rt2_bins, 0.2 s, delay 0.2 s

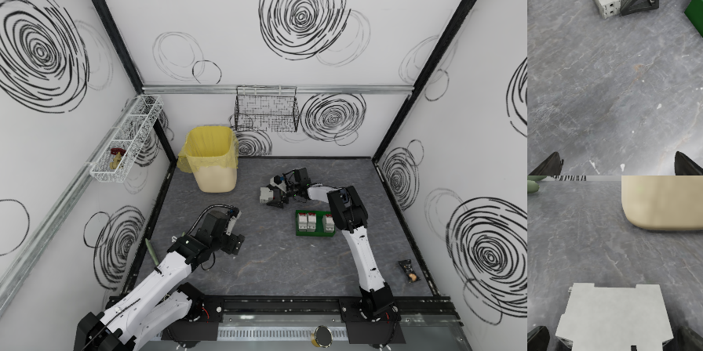R 480 35 21, 3 94 -35, 100 -3 -1, 93. L 221 176 135, 55 -32 -77, -49 -87 1, 81. Camera -130 64 888, 65 0 -76, 0 -100 0

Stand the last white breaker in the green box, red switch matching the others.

0 128 128 128 128 128 128 0 128 128 128 128 128 128 35
